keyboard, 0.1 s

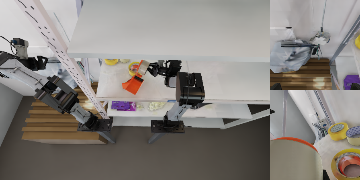R 80 675 525, -92 6 39, 37 47 80, 15. L -510 547 461, 2 57 82, 100 -2 -1, 92. Camera 851, 1 89 46, 100 -1 0

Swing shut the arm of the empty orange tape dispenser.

R> a11 r5 i2 q1 l1 x15
